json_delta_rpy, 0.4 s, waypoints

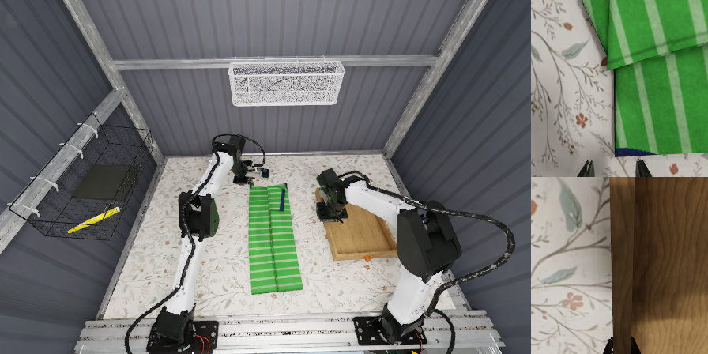R 352 -179 39, 11 2 -99, 4 -100 -1, 8. L 536 110 62, 18 -39 -90, -94 20 -28, 28. Camera -54 60 794, 64 -1 -77, -2 -100 -1

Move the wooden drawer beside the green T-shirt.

{"right": {"position": {"x": -72.5, "y": 56.6, "z": 16.6}, "rotation": {"roll": -0.4, "pitch": -3.3, "yaw": 0.6}, "grip": 0.00}, "left": {"rotation": {"roll": 0.0, "pitch": 0.1, "yaw": 0.1}}}
